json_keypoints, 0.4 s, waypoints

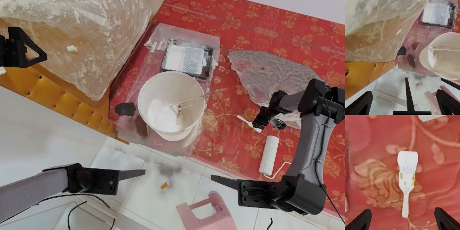R 369 -480 88, -1 -6 -100, -85 52 -3, 88. L 272 355 741, 47 1 -88, 2 -100 0, 92. Camera 67 -1 994, 32 6 -94, 7 -100 -4
{"right": {"points": [369.8, -472.1, 208.1, 414.5, -507.8, 89.7, 322.9, -451.3, 87.0]}, "left": {"points": [215.5, 353.7, 846.6, 273.0, 299.0, 740.6, 271.3, 410.9, 741.0]}}

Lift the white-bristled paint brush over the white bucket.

{"right": {"points": [363.9, -474.5, 201.6, 403.7, -509.8, 81.4, 313.8, -451.3, 82.4]}}
